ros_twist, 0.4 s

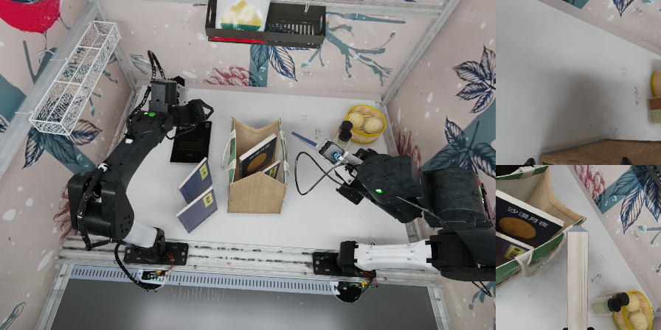R 152 -170 402, 75 36 -55, 65 -53 54, 8. L 412 180 233, 65 -48 -59, -6 -80 60, 50. Camera -147 23 889, 49 0 -87, 5 -100 3

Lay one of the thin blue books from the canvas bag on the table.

right_twist: {linear: {x: 0.055, y: -0.119, z: -0.220}, angular: {x: -0.52, y: -0.05, z: -0.83}}
right_gripper: {position: 0.000}
left_twist: {linear: {x: 0.000, y: 0.000, z: 0.000}, angular: {x: 0.00, y: 0.00, z: 0.00}}
left_gripper: {position: 0.051}
